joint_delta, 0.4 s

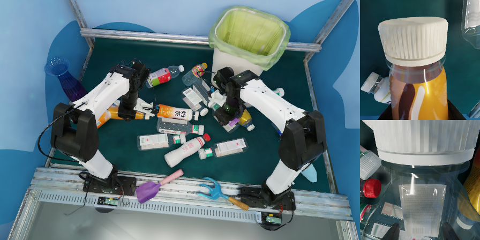R joints 34 100 83 -72 0 -10, 272 -132 108, 0 -1 -100, 68 -73 0, 48. L joints -16 92 71 -73 -11 73, 263 261 107, -1 20 -98, -100 0 1, 48. Camera -148 26 890, 46 3 -89, 8 -100 1

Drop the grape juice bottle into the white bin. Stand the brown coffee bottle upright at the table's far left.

R483451558486509508488 L565465502592562478486
